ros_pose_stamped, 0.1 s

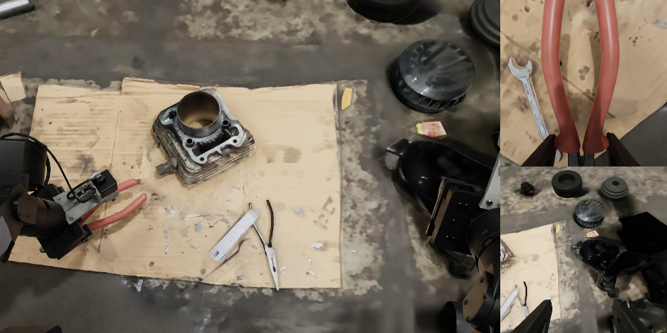R 331 -267 348, 74 4 -67, 6 -100 0, 61. L 216 274 68, 23 -8 -97, -59 -80 -8, 50. Camera 66 -79 868, 39 12 -91, 29 -96 0
right_pose: {position: {x: 0.3307, y: -0.2666, z: 0.3478}, orientation: {x: -0.914, y: -0.026, z: -0.404, w: 0.010}}
right_gripper: {position: 0.0609}
left_pose: {position: {x: 0.2159, y: 0.2737, z: 0.0677}, orientation: {x: 0.941, y: -0.314, z: 0.125, w: 0.000}}
left_gripper: {position: 0.0496}

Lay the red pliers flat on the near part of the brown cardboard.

right_pose: {position: {x: 0.3307, y: -0.2665, z: 0.3479}, orientation: {x: -0.914, y: -0.026, z: -0.404, w: 0.011}}
right_gripper: {position: 0.0603}
left_pose: {position: {x: 0.2139, y: 0.2610, z: 0.0465}, orientation: {x: 0.934, y: -0.324, z: 0.139, w: 0.053}}
left_gripper: {position: 0.0081}
